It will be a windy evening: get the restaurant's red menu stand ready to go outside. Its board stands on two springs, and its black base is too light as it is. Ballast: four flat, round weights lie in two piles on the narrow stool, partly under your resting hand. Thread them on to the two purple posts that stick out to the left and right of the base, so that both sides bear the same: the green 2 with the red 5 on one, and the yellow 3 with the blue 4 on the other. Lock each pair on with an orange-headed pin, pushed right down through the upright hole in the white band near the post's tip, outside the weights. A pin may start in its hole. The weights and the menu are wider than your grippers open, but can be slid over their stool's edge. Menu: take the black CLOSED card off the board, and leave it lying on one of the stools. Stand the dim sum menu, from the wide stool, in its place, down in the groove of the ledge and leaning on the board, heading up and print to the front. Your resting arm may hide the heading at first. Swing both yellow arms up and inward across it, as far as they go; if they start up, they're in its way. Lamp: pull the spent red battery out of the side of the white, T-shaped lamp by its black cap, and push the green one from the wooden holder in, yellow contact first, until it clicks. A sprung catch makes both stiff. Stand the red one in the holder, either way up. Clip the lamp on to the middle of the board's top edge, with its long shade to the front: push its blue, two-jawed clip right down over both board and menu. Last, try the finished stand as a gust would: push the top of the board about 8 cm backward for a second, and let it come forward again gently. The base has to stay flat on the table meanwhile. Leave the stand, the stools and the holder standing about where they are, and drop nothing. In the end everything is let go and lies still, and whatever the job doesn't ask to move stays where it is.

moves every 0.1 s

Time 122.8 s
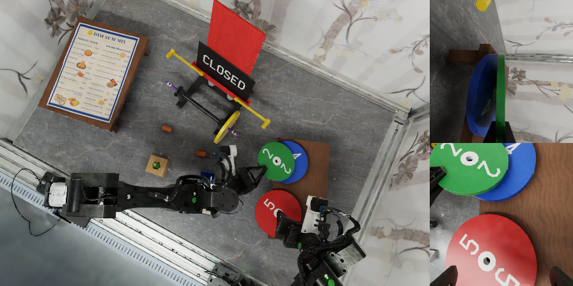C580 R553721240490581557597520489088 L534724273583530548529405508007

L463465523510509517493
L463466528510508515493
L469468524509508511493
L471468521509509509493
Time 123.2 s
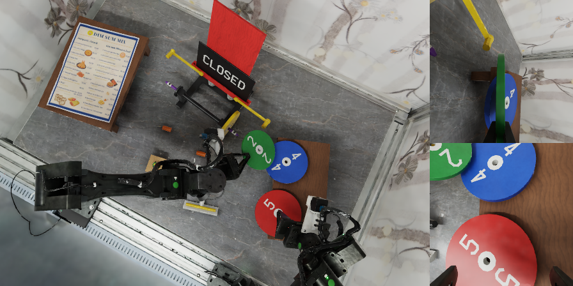C580 R553721240490581557597520489088 L521720281578544544550413498007

L471467520510509508493
L472465520510509507493
L471463522510509506493
L470462523511509506493
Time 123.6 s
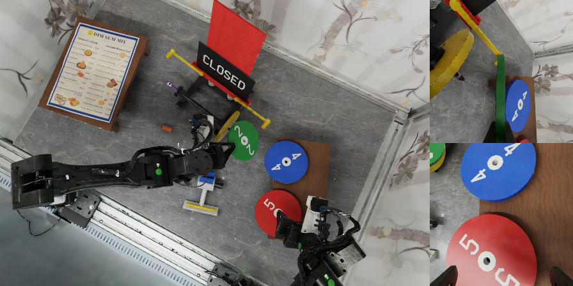C580 R553721240490581557597520489088 L510715288575552541561422487007

L469465522511509506493
L468468521511509506493
L467471520511509506493
L468473520511509507493
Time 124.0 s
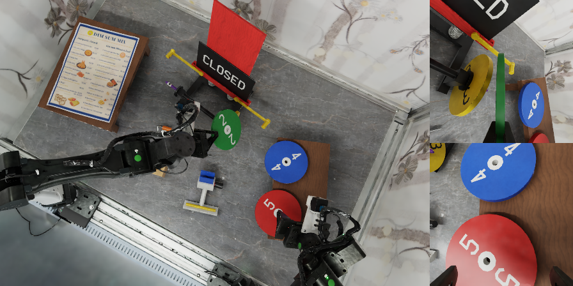C580 R553721240490581557597520489088 L498711295571558540569432476007

L467474521511509507493
L466475521512510507493
L463479522512509508493
L458487524512507511493
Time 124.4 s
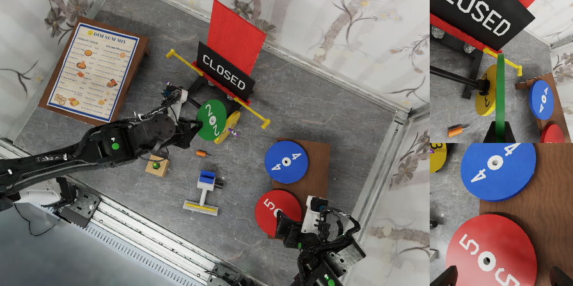C580 R553721240490581557597520489088 L487705302569561538572441464007

L456493524511507513493
L462491520511508511493
L465485519511509509493
L467483521512509508493
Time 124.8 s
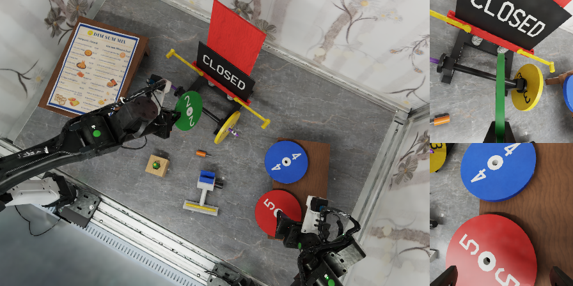C580 R553721240490581557597520489088 L472707309560570539579457457007

L469484521512509507493
L470486524513509508493
L471488526514509508493
L474490526513509508493
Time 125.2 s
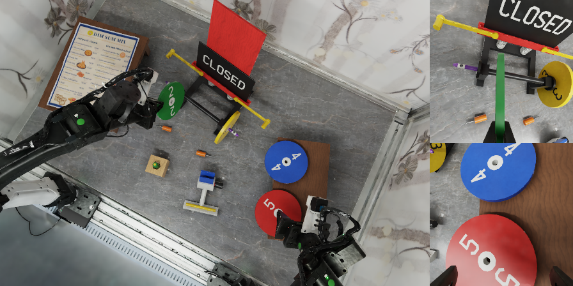C580 R553721240490581557597520489088 L462707315553574541581469450007

L476493529514508507493
L478495532516508507493
L481496532516508506493
L485500534515506505493
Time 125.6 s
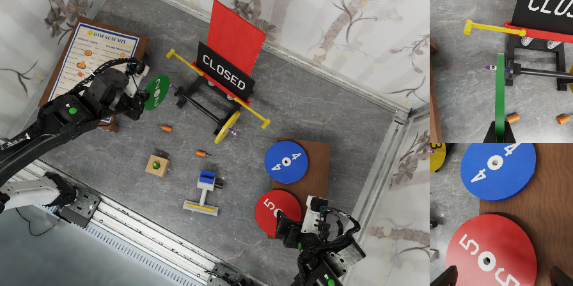C580 R553721240490581557597520489088 L451711323545578543581485444007

L490504536515505503493
L493509539514504502493
L503518537511503502493
L512519532509503500493
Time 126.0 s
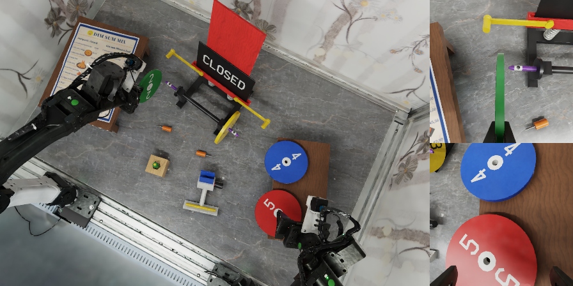C580 R553721240490581557597520489088 L444720331538580545580496440007

L519515528509503498493
L518509525509502496493
L517501523509501495493
L517498521509500495493
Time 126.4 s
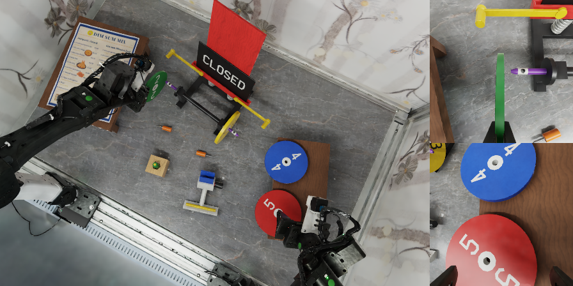C580 R553721240490581557597520489088 L446728334537582544578498438007

L517496520508500495493
L517496519508499495493
L516495519508499495493
L516492519508499494493
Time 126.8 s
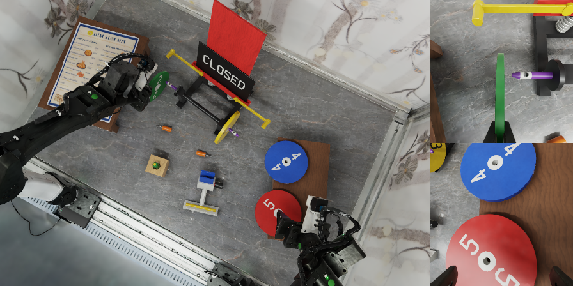C580 R553721240490581557597520489088 L448732336537582543578498438007

L517491518508499494493
L517492518508499494493
L517490518508499494493
L515487517508499493493
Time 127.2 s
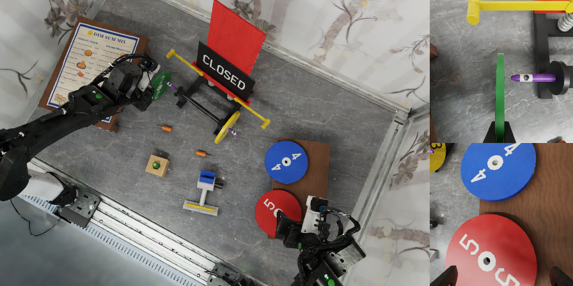C580 R553721240490581557597520489088 L449734336536583543578498437007

L514484517509499493493
L513484516508499493493
L513484515508499494493
L512485515508499494493
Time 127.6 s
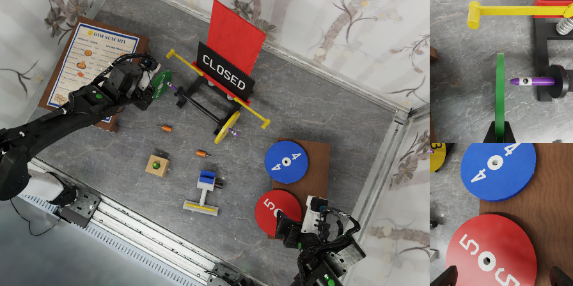C580 R553721240490581557597520489088 L449733337537582544578498437007

L511486514507499494493
L510487512506499495493
L508490509505499496493
L505492506503499497493
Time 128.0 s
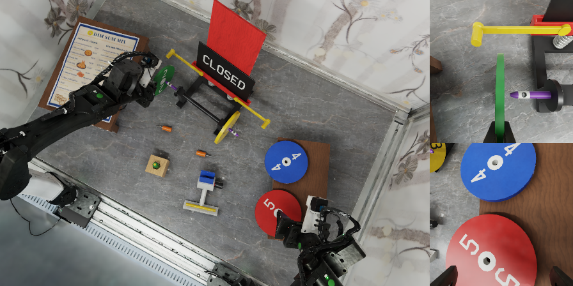C580 R553721240490581557597520489088 L452731340540578549578499438007

L503496503
hold
hold
hold
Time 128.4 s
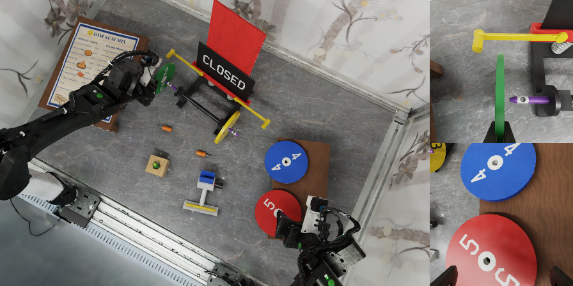C580 R553721240490581557597520489088 L453730340541576550578498438007

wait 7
L500501498
L501501497
L502501496
L503501496500500501493
L501501497
L500501498
